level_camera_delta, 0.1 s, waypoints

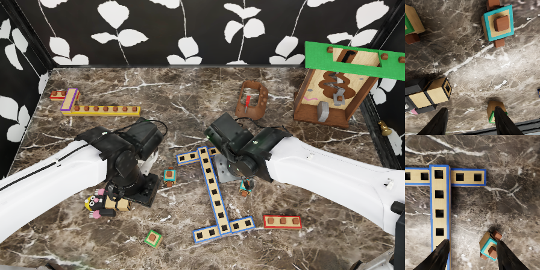R 73 624 289, -7 93 35, 98 0 22, 56. L -156 626 215, 2 100 2, 96 -1 -29, 56. Camera 712, -1 85 53, 100 1 0

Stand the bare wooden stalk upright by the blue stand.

R504486497501499502501 L510490460499502501501
